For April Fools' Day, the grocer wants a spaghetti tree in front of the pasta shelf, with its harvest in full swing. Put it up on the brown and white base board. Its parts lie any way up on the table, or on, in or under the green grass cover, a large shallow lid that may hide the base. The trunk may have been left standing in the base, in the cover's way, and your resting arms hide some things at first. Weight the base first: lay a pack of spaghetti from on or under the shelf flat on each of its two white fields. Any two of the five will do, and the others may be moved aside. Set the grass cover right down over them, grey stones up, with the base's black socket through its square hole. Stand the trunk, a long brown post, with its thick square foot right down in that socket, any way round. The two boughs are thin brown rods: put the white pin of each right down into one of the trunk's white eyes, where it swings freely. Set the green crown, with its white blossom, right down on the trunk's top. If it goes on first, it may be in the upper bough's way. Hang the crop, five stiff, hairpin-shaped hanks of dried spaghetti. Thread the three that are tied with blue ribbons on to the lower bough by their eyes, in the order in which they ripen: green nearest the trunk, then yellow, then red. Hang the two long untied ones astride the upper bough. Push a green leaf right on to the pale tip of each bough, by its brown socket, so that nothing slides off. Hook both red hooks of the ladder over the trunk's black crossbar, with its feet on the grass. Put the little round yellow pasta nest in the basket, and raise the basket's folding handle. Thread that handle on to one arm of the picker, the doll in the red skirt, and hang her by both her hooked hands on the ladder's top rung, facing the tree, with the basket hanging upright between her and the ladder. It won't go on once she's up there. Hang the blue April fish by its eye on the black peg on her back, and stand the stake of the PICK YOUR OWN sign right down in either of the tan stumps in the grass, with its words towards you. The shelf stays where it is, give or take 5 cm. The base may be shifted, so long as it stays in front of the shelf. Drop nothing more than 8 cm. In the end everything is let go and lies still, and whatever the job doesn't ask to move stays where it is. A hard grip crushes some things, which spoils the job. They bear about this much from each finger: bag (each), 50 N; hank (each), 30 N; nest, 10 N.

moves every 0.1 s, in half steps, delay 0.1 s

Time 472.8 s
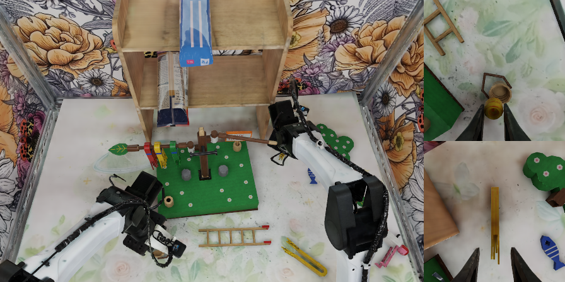C558 R563718382523586545588501453040 L467717303523597492451504413023

L493532498
L492528496498500501500
L491524494496500501500
L490524490494500502500
L488524484492500503500
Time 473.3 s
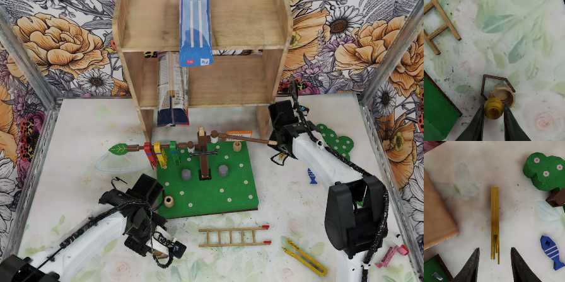C558 R563718382523586545588501453040 L467721304523597492451505413023

L490524483492500503500
L491518484
L492514489
L493510490
L493510490
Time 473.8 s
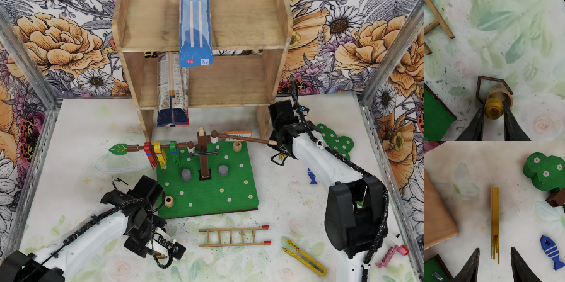C558 R563718382523586545588501453040 L466723303522597490451502413023

L493510490
L493510490
L494508492
L496506495
hold
hold
